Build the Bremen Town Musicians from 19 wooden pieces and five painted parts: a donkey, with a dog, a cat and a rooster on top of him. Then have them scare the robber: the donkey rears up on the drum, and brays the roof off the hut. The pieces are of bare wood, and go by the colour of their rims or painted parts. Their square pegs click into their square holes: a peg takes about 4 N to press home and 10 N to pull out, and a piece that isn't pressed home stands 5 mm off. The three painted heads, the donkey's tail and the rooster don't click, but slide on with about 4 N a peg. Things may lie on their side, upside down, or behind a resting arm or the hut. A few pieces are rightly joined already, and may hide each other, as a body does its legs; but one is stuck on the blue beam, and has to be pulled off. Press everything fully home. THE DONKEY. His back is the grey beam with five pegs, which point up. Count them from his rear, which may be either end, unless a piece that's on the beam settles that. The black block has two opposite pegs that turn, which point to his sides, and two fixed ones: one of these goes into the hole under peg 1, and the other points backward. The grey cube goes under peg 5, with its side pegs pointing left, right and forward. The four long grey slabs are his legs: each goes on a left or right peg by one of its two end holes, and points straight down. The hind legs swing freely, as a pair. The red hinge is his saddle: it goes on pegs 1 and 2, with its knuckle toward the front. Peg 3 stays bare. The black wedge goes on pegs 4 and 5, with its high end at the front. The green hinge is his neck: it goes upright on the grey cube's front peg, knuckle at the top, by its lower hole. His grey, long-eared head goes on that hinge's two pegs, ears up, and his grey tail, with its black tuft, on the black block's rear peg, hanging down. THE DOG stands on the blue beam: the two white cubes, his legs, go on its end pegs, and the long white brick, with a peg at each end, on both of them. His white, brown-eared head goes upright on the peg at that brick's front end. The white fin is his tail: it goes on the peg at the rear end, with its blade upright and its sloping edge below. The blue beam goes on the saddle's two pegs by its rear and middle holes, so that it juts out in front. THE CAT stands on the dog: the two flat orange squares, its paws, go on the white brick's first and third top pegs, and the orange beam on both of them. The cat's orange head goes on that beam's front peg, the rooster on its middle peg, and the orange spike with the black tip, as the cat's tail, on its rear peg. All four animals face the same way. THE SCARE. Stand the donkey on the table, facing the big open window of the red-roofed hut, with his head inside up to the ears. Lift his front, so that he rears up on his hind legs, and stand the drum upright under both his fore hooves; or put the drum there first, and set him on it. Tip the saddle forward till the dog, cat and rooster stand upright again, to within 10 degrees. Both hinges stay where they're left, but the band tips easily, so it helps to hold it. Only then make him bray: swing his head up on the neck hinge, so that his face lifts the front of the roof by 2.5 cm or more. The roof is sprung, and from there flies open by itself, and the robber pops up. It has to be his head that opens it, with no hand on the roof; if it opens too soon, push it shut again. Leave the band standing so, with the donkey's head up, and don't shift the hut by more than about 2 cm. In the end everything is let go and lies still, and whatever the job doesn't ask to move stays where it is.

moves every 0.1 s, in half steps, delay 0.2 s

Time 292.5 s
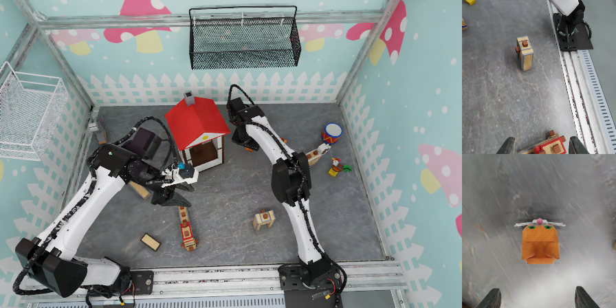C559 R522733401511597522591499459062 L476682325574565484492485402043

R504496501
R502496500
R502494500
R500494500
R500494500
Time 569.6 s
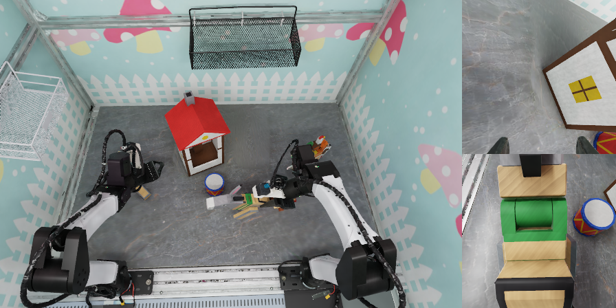C559 R526707332430571496483489598031 L434723372534563570587450503056

R515510477496502489490 L440550475449460509500
R514510474494502489490 L441548471448460511500
R514512472494502489490 L441544469448458511500
R515512468492502488490 L444540465450458514500
R516512467492502488490 L443538459448458513500
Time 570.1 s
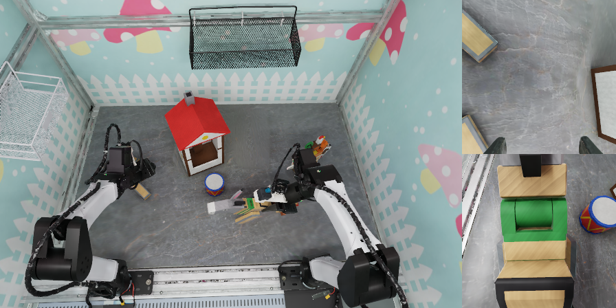C559 R528707329431572495483490598031 L425729371515581557586461534059

R514514462490502488490 L446536455450458516500
R515516460490502488490 L449534454449458518500
R516522456488500487490 L451532452449458519500
R516526454487500487490 L453528451448458521500
R514522466488500487490 L465524455460468516500
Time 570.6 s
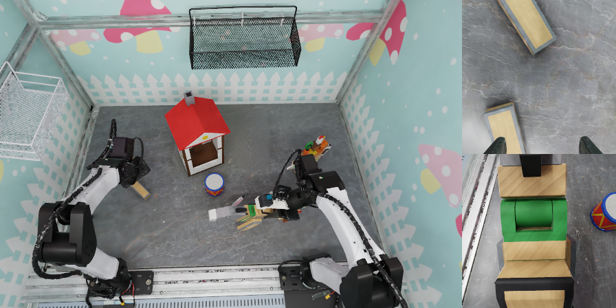C559 R529708323432573494483493598031 L417732368496592538578479559059

R511528476492502488490 L474520458469476512500
R511530486494502490490 L484516460476484509500
R511534488496502491490 L490512469478488505500
R510532494498500491490 L493512476483490504500
R509528498500500492490 L493512478483492504500
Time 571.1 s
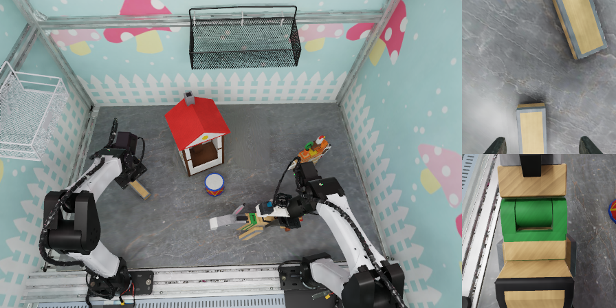C559 R530712317434574489483499599031 L412734365484596523569495572059

R508526500500500492490 L495512476483494502500
R508526502502500492490 L496512479485494503500
R508526502502500492490 L496512479485496503500
R508522502500500492490 L496512479485496503500
R508516502500500492490 L496512479485496503500
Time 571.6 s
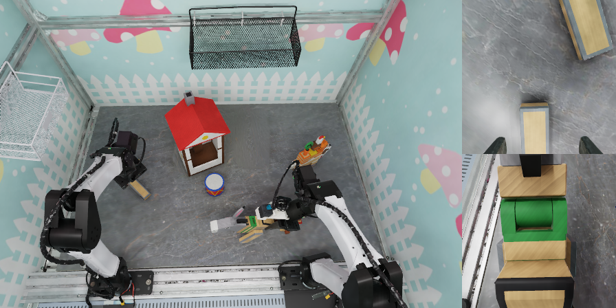C559 R530715317434574489483499599031 L412734365483596521568496574059

R508514502500500492490 L496512481485496503500
R508514500500500492490 L496512481487496501500
R509514498498502491490 L496512481487496501500
R509512498498502491490 L496512481487496501500
R509510498498500491490 L496512481487496501500
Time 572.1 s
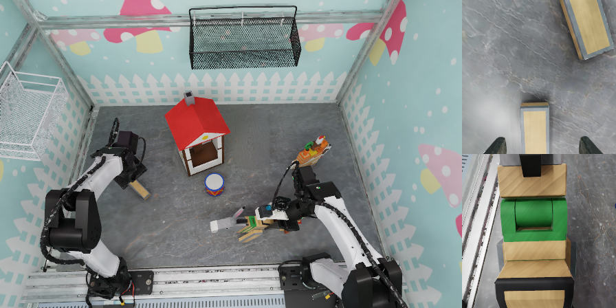C559 R530716317434574490483498599031 L412734364483596521568496574059

R509510498498500491490 L496512481487496501500
R509510498498500491490 L496512483487496501500
R509510498498500491490 L497508487489498502500
R509510498498502491490 L498502491494498501500
R507510497498500491490 L497498495
